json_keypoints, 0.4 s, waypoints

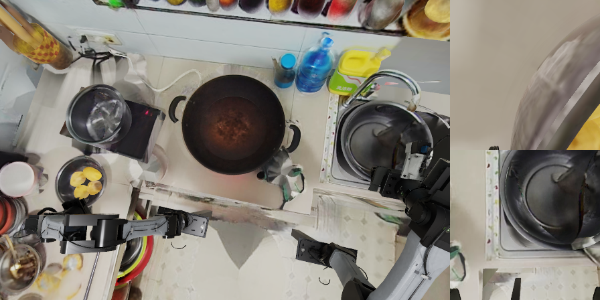R 279 -329 313, 50 -1 -87, 0 -100 1, 92. L -7 660 48, 35 19 -92, 78 47 40, 30. Camera 131 29 1042, 17 13 -98, 20 -97 -10
{"right": {"points": [220.0, -327.6, 417.4, 279.6, -272.5, 312.7, 279.3, -384.7, 313.5]}, "left": {"points": [-48.9, 636.6, 158.3, 13.0, 671.9, 58.5, -26.3, 648.1, 38.3]}}

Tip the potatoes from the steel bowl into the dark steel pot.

{"right": {"points": [220.0, -327.6, 417.6, 279.7, -272.4, 313.0, 279.5, -384.6, 313.8]}, "left": {"points": [-45.2, 636.4, 148.0, 15.2, 670.6, 47.1, -23.6, 646.9, 27.9]}}
